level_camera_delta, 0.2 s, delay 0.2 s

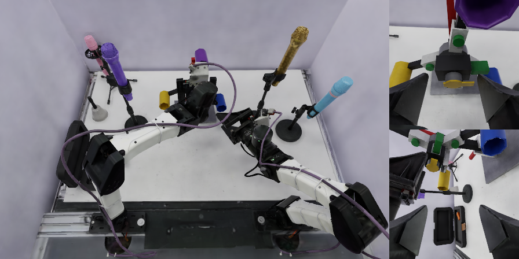R 94 728 470, -45 16 88, 31 95 -1, 80. L -5 679 577, -6 27 96, 100 0 7, 79. Camera 948, -1 86 51, 100 1 0

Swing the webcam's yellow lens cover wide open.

R489477515520490485499 L448446486502496500501
